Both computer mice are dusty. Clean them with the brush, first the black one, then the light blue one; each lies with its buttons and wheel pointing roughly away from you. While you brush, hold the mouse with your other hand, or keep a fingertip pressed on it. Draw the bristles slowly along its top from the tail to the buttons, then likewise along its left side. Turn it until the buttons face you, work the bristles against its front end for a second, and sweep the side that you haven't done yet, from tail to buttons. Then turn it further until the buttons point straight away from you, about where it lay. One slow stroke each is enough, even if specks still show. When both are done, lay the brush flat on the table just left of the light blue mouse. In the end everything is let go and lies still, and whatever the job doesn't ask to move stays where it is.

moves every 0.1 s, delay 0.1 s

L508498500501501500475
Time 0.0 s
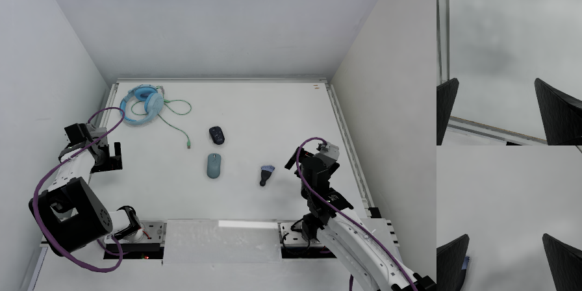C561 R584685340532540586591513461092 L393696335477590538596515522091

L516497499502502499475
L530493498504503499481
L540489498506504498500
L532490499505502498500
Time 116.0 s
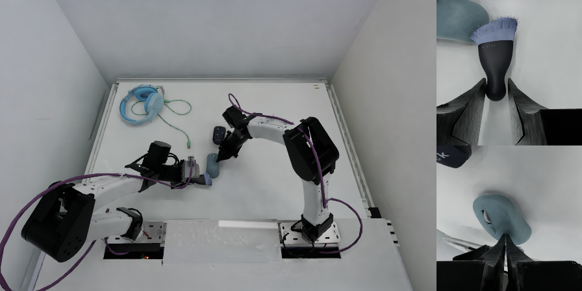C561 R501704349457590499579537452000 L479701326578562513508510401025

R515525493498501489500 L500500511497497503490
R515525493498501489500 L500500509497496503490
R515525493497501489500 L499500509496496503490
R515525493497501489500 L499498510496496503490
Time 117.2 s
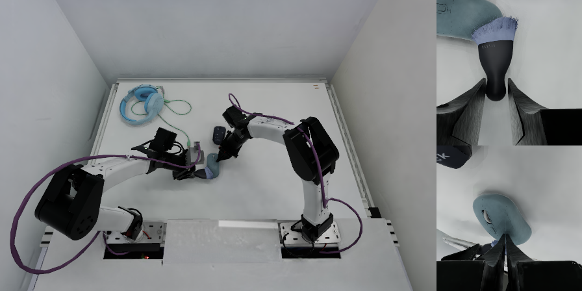C561 R501704349457590499579537452000 L480699332573568507512498401025

R515525492497501489500 L500495530505492503490
R515525492497501489500 L499498525502493503490
R515525492497501489500 L499500518500493503490
R515525492497501489500 L499501515498494503490
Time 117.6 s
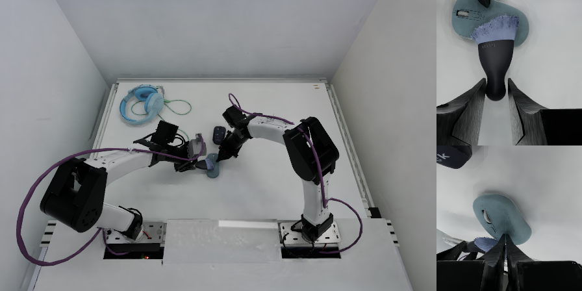C561 R501704349457590499579537452000 L480697341570570514517502401025

R515525492497501489500 L499501514498494503490
R515525492497501489500 L499502513497494502490
R515525493497501489500 L499503511496494502490
R515525493497501489500 L499503509495494502490
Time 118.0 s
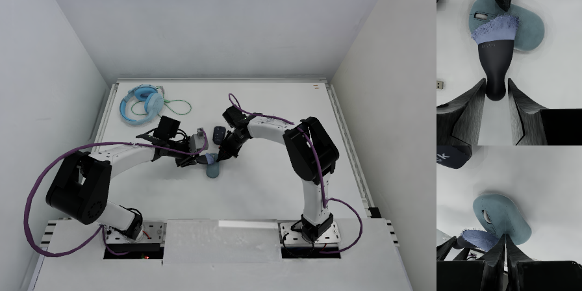C561 R501704349457590499579537452000 L480697345568571516520503402025

R515525492497501489500 L500503509495495503490
R515525492497501489500 L500503509495495503490
R515525492497501489500 L499504510495495503490
R515525492497501489500 L499505509495494502490
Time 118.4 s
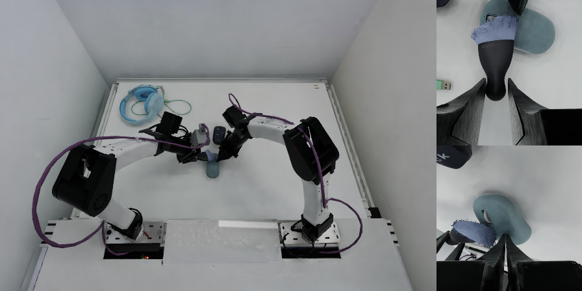C561 R501704349457590499579537452000 L481698349566573517523501403025

R515525493497501489500 L499505509495494502490
R515525492497501489500 L499506509496494502490
R515525492497501489500 L500505510496494502490
R515525492497500489500 L500506510496494502490
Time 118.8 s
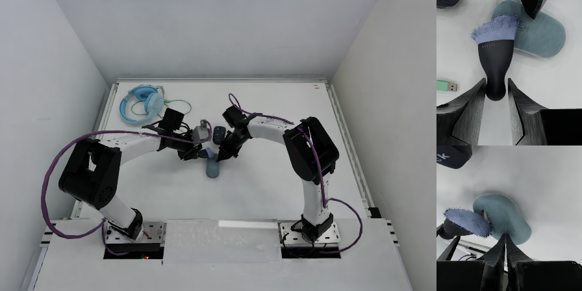C561 R501704349457590499579537452000 L481699353564575517526499404025

R515525492497501489500 L500506510496494502490
R515525492497501489500 L500505510496494502490
R515525492497501489500 L499503510495494502490
R515525492497501489500 L499500510495494503490
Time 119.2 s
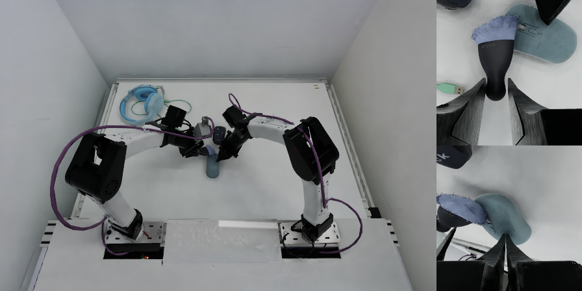C561 R501704349457590499579537452000 L481700357562576517530498405025

R515525492497501489500 L499498509495495502490
R515525492497501489500 L499498505496496502490
R515525492497501489500 L498498502496496502490
R515525492497501489500 L498497500496496502490
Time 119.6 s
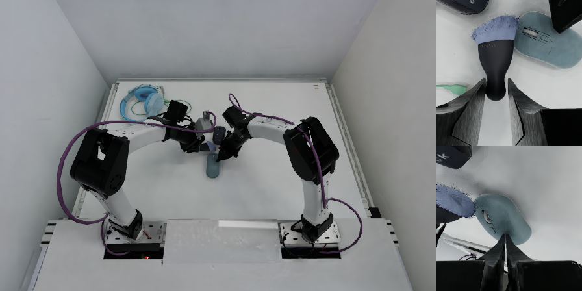C561 R501704349457590499579537452000 L482699360561577518532497405025

R515525492497500489500 L499496501496496502490
R515525492497501489500 L499494502496496501490
R515525493497501489500 L499496501496496501490
R515525492497501489500 L499499499496497501490
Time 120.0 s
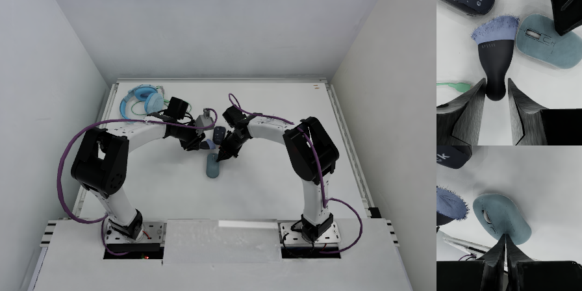C561 R501704349457590499579537452000 L482697362560578518534496406025

R515525492497501489500 L498502497496497501490
R515525493497501489500 L498503497497497501490
R515525492497501489500 L498502497497497501490
R515525492497500489500 L499502498498497500490
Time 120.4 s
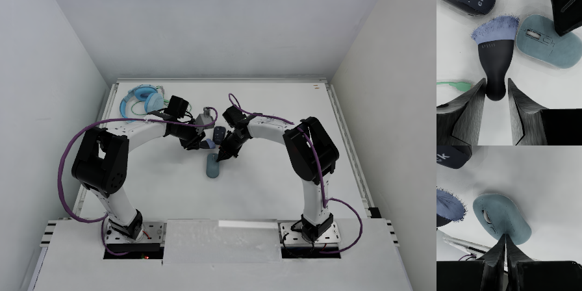C561 R501704349457590499579537452000 L482697362559579518534495406025

R515525492497501489500 L499502498
R515525493498501489500
R515525492497501489500
R515525492497501489500
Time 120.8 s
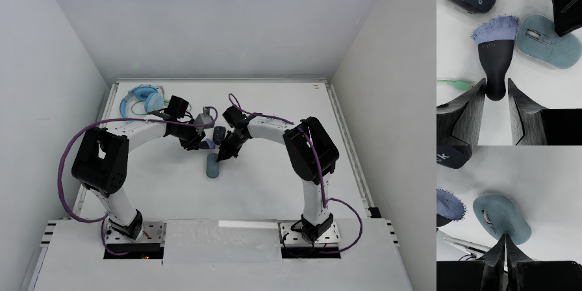C561 R501704349457590499579537452000 L482697362558579518536494407025

R515525492497501489500
R515525492498501489500
R515525492497500489500
R515525492497501489500 L493496499
R515525492497501489500 L486490500
R515525492497501489500 L474481498501502501490
R515525492497501489500 L467472494502505501490
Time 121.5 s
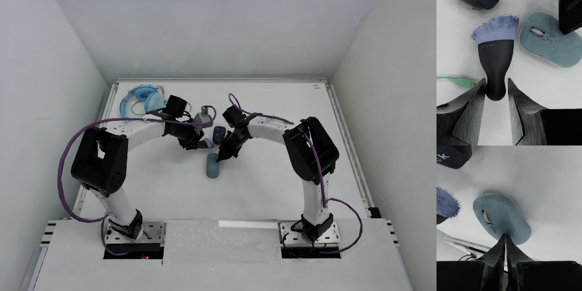C561 R501704349457590499579537452000 L479697362558580518539493408025

R515525492498501489500 L473470481506513501490
R515525492497501489500 L483472470510521501490
R515525493497501489500 L496482459512527502490
R515525492498501489500 L501495449511529503490
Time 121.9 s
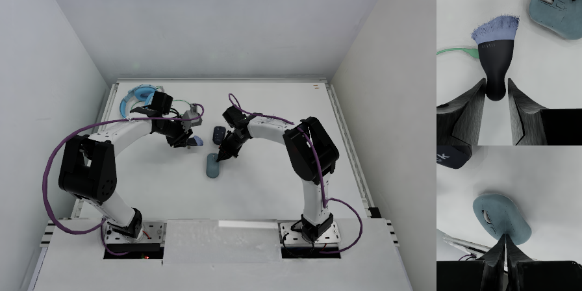C561 R501704349457590499579537452000 L469690361556580521534501406025

R515525492498501489500 L504504446511530504490
R515525492497501489500 L506505448511530504490
R515525492497501489500 L505503452513530504490
R515525492498501489500 L504501455513529504490
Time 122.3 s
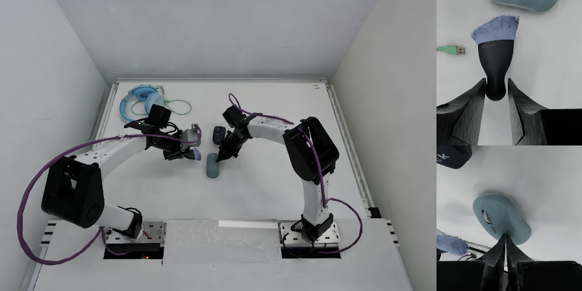C561 R501704349457590499579537452000 L469690347557581516510512401025

R515525492498501489500 L505504453513529505490
R515525492497501489500 L505507452513528506490
R515525492497501489500 L503508463509521505490
R515525492497501489500 L506512470505514504490
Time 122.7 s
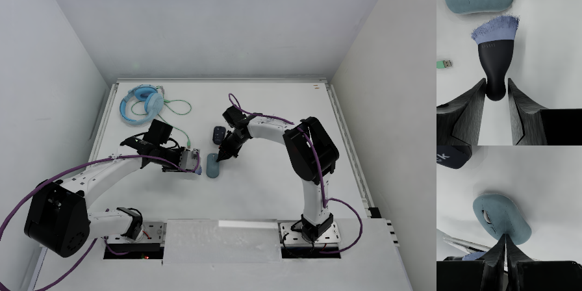C561 R501704349457590499579537452000 L470690336558581513488524404025

R515525492497501489500 L509514477503508503490
R515525492497501489500 L513517476501506503490
R515525492497501489500 L510512482501504501490
R515525492498501489500 L508510494499500501490
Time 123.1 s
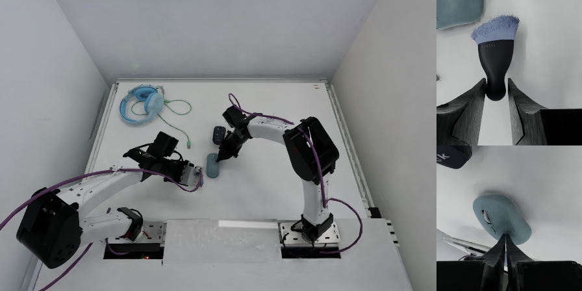C561 R501704349457590499579537452000 L473695326556583509474527407025

R515525492498501489500 L507510500497499501490
R515525492497501489500 L507512500494499502490
R515525492497501489500 L506511501493500502490
R515525492497501489500 L506506504494500501490
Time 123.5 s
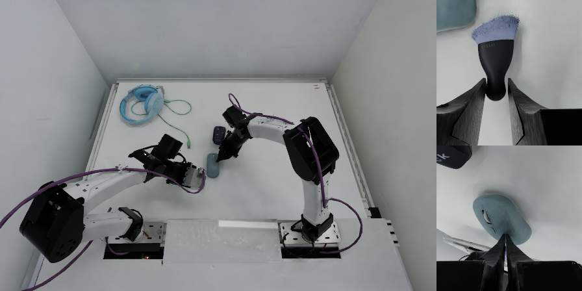C561 R501704349457590499579537452000 L473699325554584506475523406025

R515525492498501489500 L507500508495500500490
R515525492498500489500 L509497511495500499490
R515525492497501489500 L508496511495500499490
R515525492497501489500 L506496505496501499490
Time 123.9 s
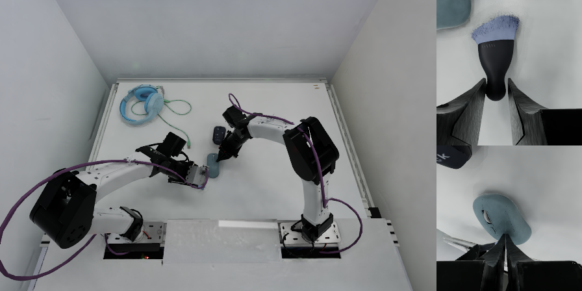C561 R501704349457590499579537452000 L474702327551586502476517404025

R515525492497501489500 L506495500496502498490
R515525492497501489500 L505494497497502498490
R515525492497501489500 L506493497498502498490
R515525492498501489500 L506493498498502497490
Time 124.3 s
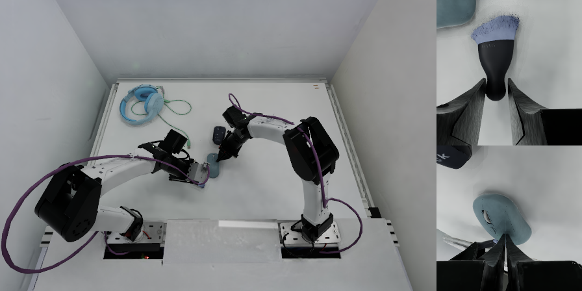C561 R501704349457590499579537452000 L474702329550586501477515404025

R515525493498501489500 L506493498498502497490
R515525492497501489500 L506494498498502498490
R515525492497501489500 L504496498
R515525492497501489500 L502499498
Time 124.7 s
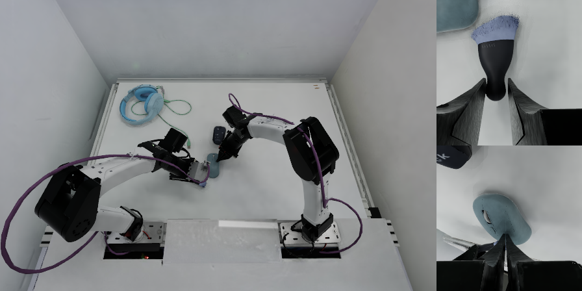C561 R501704349457590499579537452000 L475700329552586500476515404025

R515525492497501489500 L500501498
R515525492497501489500 L500502498
R515525492497501489500
R515525492497501489500
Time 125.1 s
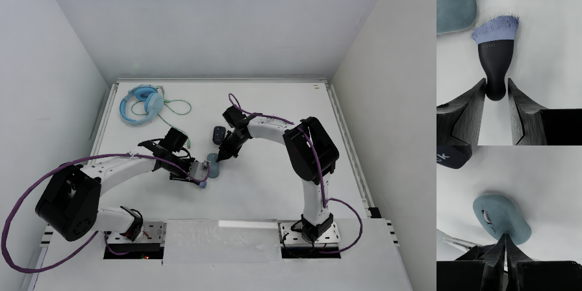C561 R501704349457590499579537452000 L475700328552585499476513404025

R515525492497501489500
R515525492498501489500 L500500504
R515525492498501489500 L501501507500500500490
R515525492497501489500 L502500508
R515525493498501489500 L502499507
R515525492498501489500 L501498505
R515525492497501489500 L500498504
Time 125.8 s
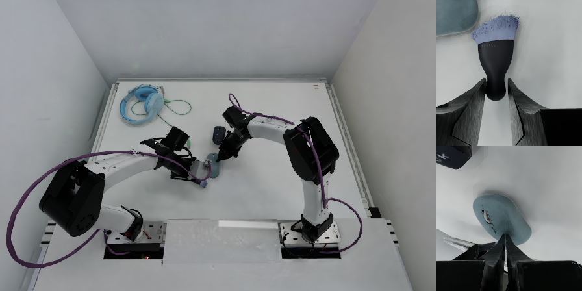C561 R501704349457590499579537452000 L476701329551586498475512404025

R515525492497501489500 L500498503
R515525493498501489500 L500498504
R515525492498501489500 L500498503
R515525492497501489500 L500498503
R515525492497501489500
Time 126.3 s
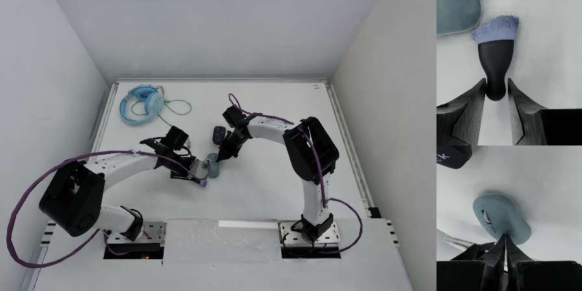C561 R501704349457590499579537452000 L476701330552586498476513404025

R515525492497500489500
R515525492498501489500 L502500503499500499490
R515525492498501489500 L503500507498499499490
R515525492498501489500 L504500510
R515525492497501489500 L505501510497499500490
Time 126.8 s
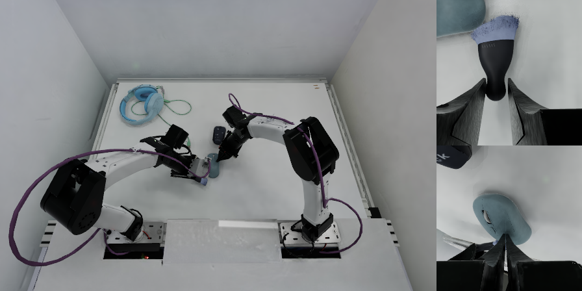C561 R501704349457590499579537452000 L476700331553585498476513404025

R515525492497501489500 L504501508497500500490
R515525492497501489500 L504502508496500500490
R515525492498501489500 L502502508496499500490
R515525493498501489500 L502502511497499500490
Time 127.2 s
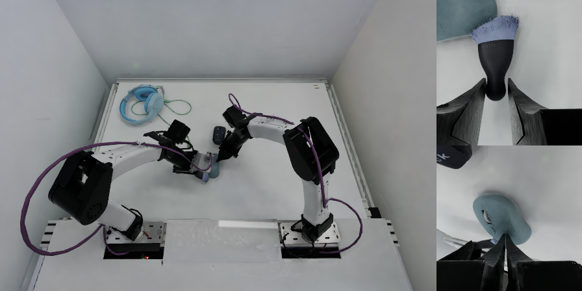C561 R501704349457590499579537452000 L477700334553585496477509403025

R515525492497501489500 L502502514
R515525492497501489500 L503501518500500499490
R515525493498501489500 L503501521
R515525492498501489500 L505500524502500498490
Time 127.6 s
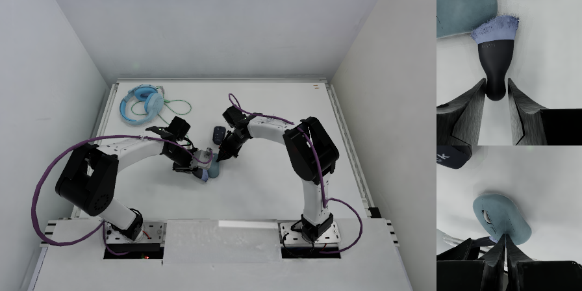C561 R501704349457590499579537452000 L477701336552585491478502402025

R515525492497501489500 L506499525503500497490
R515525492498500489500 L507498525503500496490
R515525492498500489500 L508497525503500496490
R515525492497500488500 L510496525504501495490
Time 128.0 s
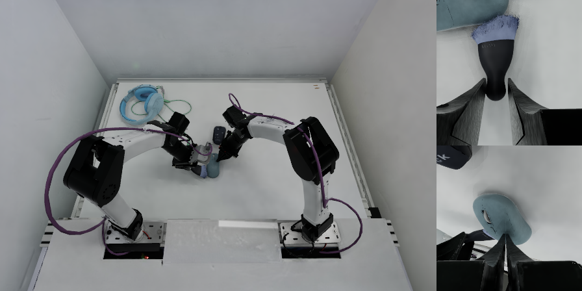C561 R501704349457590499579537452000 L475702340550586488480499402025

R514525492497501489500 L511496525503501495490
R514525492497501488500 L511496525504501495490
R514525492497501488500 L512496525503501495490
R514525492497501488500 L513496524503501494490
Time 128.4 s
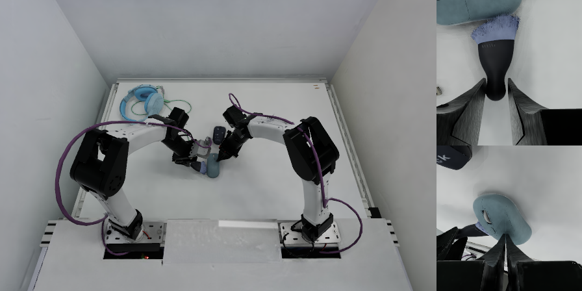C561 R501704349457590499579538452000 L475702344550586487481496402025

R514525492497501488500 L513497524503501494490
R514525492497500489500 L513497522502500494490
R514525492497501489500 L512497520501501493490
R514525492498501488500 L512497519501501493490
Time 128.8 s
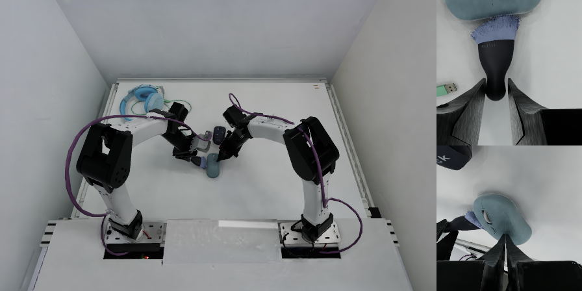C561 R501704349457590499579538452000 L474702350551585487482496402025

R514525492498500488500 L513497518500501493490
R514525492498500488500 L513497517500501493490
R514525492498500488500 L513497516499501494490
R514525491498500488500 L514497515499501493490
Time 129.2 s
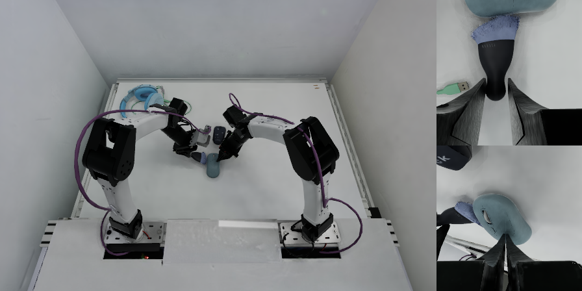C561 R502704350457590499579537452000 L475703355552584487483495402025

R514525491498500489500 L515497515499501493490
R514525491498500489500 L515497514498501493490
R513525491498500489500 L515497513498501493490
R513525491498500489500 L515498512498501493490
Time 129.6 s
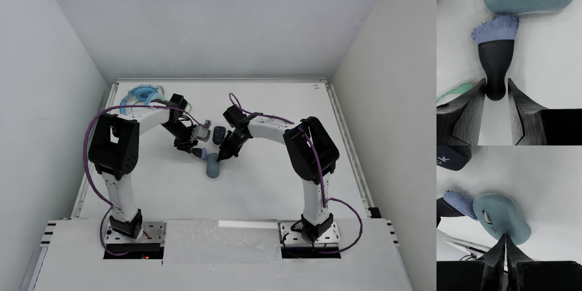C561 R502704350457590499579537451000 L475703360554583486484494402025

R513525491498500489500 L512499508496501494490
R513525491498500489500 L509500507495501495490
R513525491498500488500 L506501505494500496490
R513525491498500489500 L502502503493500497490
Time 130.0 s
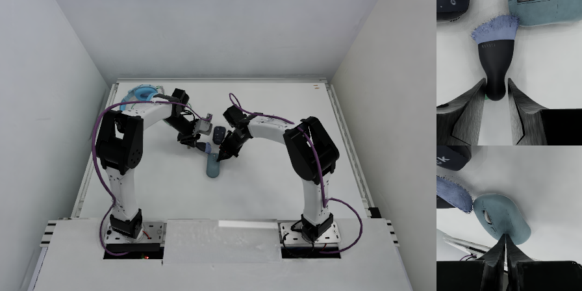C561 R502704350457590499579537451000 L479702366558581487483497402025

R513525491498500489500 L496502503493500498490
R513525491498500488500 L492503504493500499490
R513525491498500488500 L490494499493500499490
R513525491498500489500 L490485493494500500490
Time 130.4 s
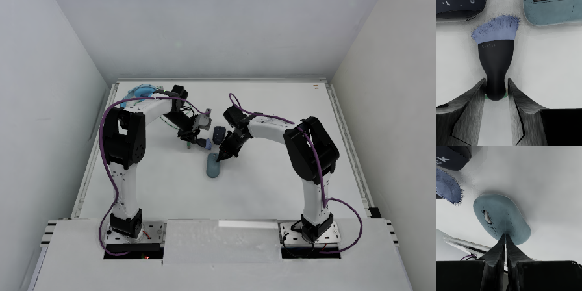C561 R502704350457590499579537451000 L478702371560579486483495402025

R506510495499500494500 L489469489494501500490
R498495499500500499500 L488456489495501500490
R498491499 L490461489496501500490
R498488499 L493472488497501500490
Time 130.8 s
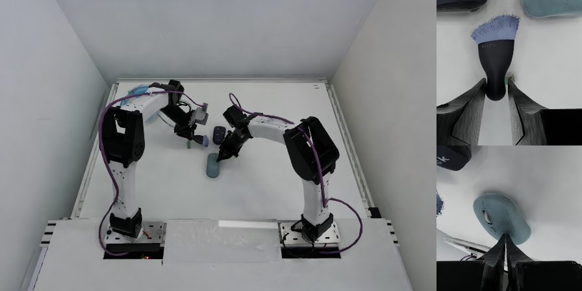C561 R502704350457590499579537451000 L475696373560578484483493402025

R498486499 L496484484496501500490
R498483499 L498489486496501500490
R497480500 L499490489
R497478500 L500490490
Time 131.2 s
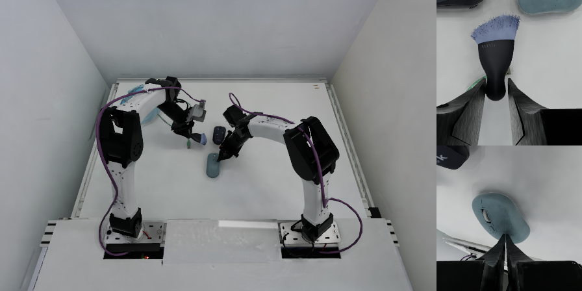C561 R502704349458591498579536451000 L474693371560578482483491402025

R497477500 L500490493
R497479500 L501491495
R497480500 L501495497
R497481500
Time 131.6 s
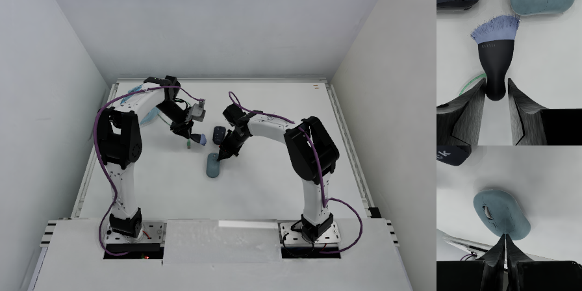C561 R502703349458591497580535451000 L474690370560578481483490402025

R496481500 L501503499
R496482501503500501500 L500503499
R497484501503500501500 L500503500
R498487501 L500503500
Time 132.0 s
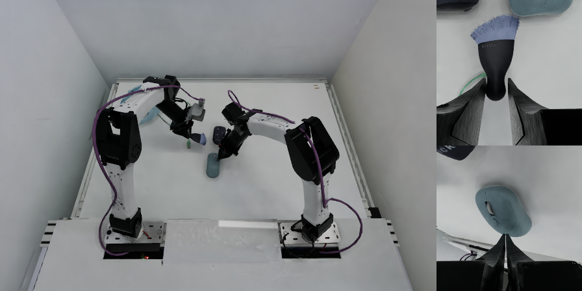C561 R502701349459591497580535451000 L474690369560578481483490402025

R499492502 L500503500
R500498501 L500503500
R500503500 L500503500
R500503500 L500503500
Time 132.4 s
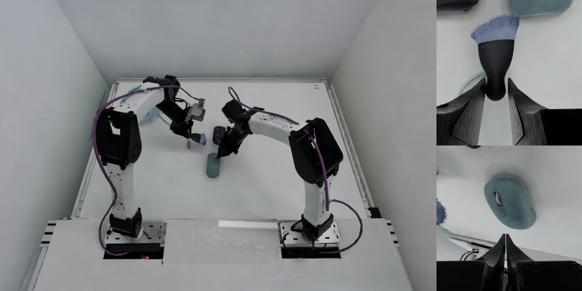C561 R501697349458591500580537452000 L474690369560578481483490402025

R500503499 L500503500
R500503500 L500503500
R500503500 L500503500
R500503499 L500503500
R500503499 L499503500
R500503499 L499503500
R500503500 L500503500
R500503499 L500503500
R500503499 L500503500
R501503500 L500503500
R501503500 L500503500
R501503500 L500502500
R501503500 L500502499
R501503500
R501503500
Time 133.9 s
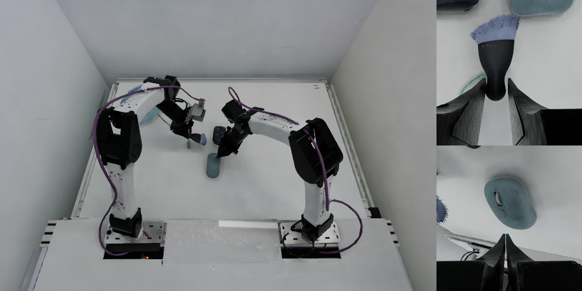C561 R501697350458591500580537452000 L474690370560578481483490402025

R501503499
R499501497500495494540 L492496500
R497500496501489488540 L484491500
R494497495502485483540 L473484498500499500490
R494495493503481480540 L462477496500497500490
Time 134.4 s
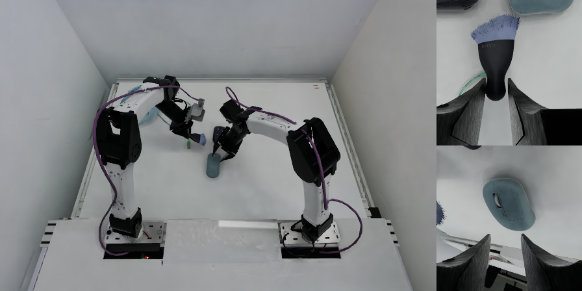C561 R500698350462592499583534455039 L472690370560578481483489402025

R501496491502485484540 L470477497
R507498490501485482534 L476477484503492500490
R510499490501485479511 L483477471505486499490
R506498493502483477505 L486480461507480499490
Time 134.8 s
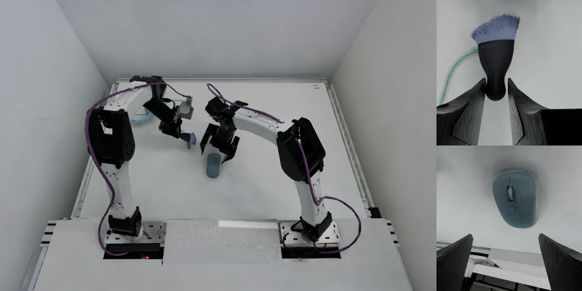C561 R496696349474597498592524469085 L463689367561577482489486402025

R503497490503480476500 L489481466509475499490
R507505488501482478500 L490486476511472499490
R512514489500485479500 L491492479509471498490
R517524492499491484500 L490494479508470498490
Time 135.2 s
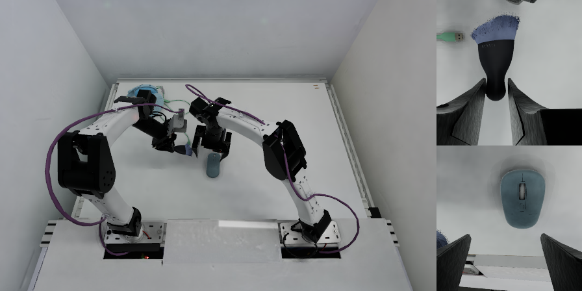C561 R492697347490600499599509486087 L460686350563578497509490401025

R517529496499495488500 L489494480508470499490
R513530498500497493500 L488494480509469500490
R509533500501498495500 L487494480509469501490
R506526501501498497500 L486496479508469501490
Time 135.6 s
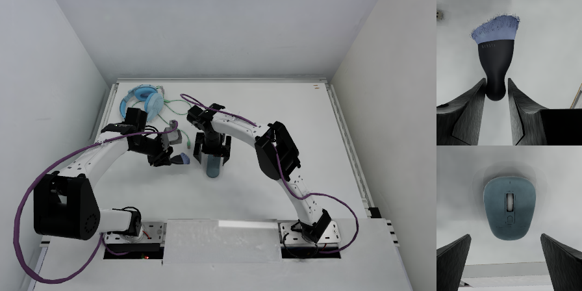C561 R496704345500600497600500490087 L457686338563576516533493406025

R503517503501498498500 L485497478507469501490
R502507503501498498500 L486498477506468501490
R503503503 L486498475505468501490
R504502502501498498500 L486498476505469500490
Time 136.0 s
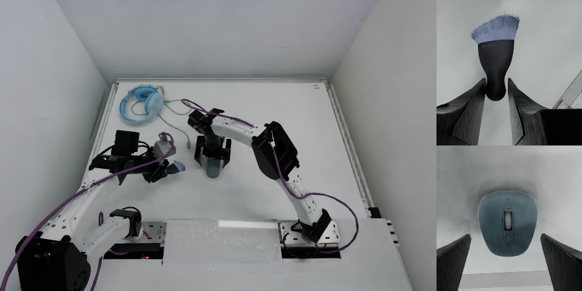C561 R496709345500600498600499491087 L454687327556575536557498418025

R504502502501498498500 L485499480504471500490
R504502501 L485502481501474501490
R503502500 L487503489499480502490
R502502500 L487504491499482502490
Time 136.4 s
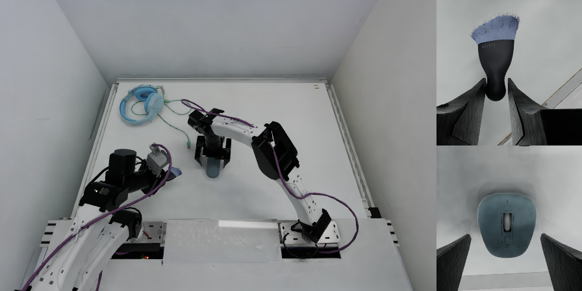C561 R496709346501600499600499492087 L452686319548571552572501431025

R502501499 L487502494500483502490
L488501494502485502490
L489499495502486502490
L489499497502486502490
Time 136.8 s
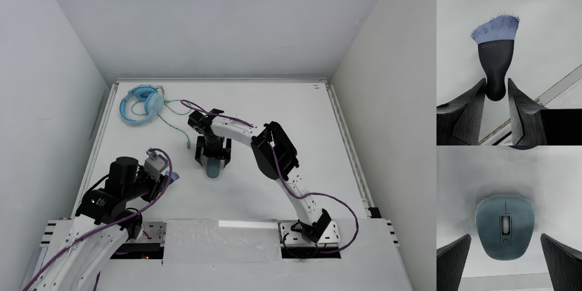C561 R497710346502600499600498493087 L451687315544572554578500437025

L490499497502486501490
L490499498503487501490
L490499500503487501490
L490498503503489501490
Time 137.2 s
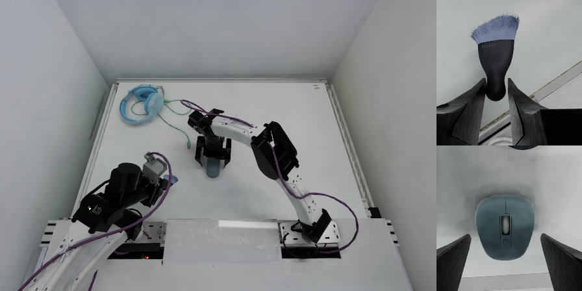C561 R497710346502600499600498493087 L451687312540572556582499443025

L491497506504490501490
L492496508504492501490
L494495508505494501490
L495495508505495501490
